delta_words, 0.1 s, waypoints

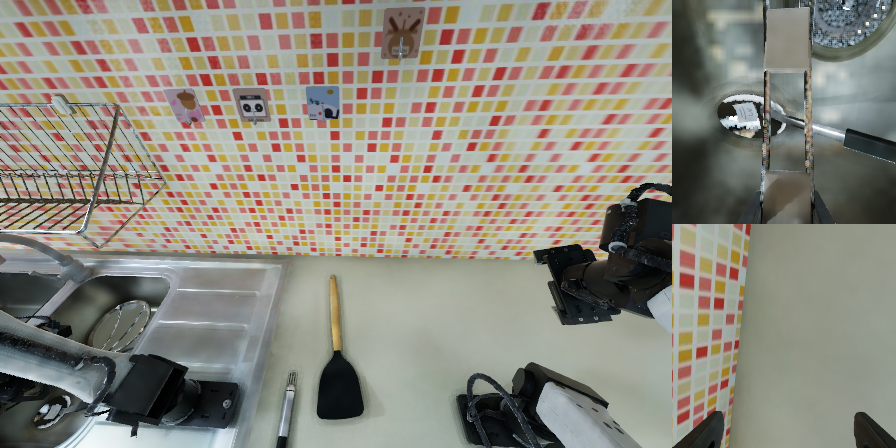R 408 408 253, 25 84 49, 10 48 -87, 80. L -680 604 122, -2 99 -15, 100 2 -6, 26. Camera 565, -2 68 73, 100 3 0

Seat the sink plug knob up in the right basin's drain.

R left 1 down 2 near 5 tipnear 1 open 1 L right 5 down 28 tipaway 3 cw 1 close 26
